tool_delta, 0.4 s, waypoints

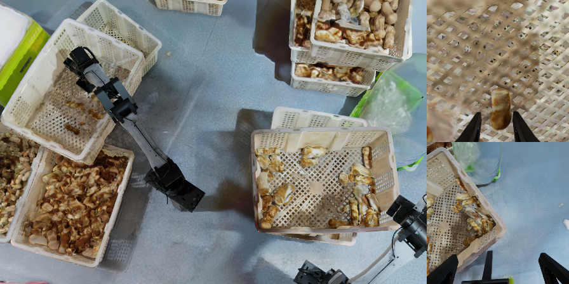R 575 1529 239, 27 89 37, 81 -1 -58, 94. L -493 1965 830, -26 95 16, 56 1 83, 37. Camera 2209, 0 96 29, 100 0 0

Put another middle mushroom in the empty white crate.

R500500500500500500501 L444514318491506532501
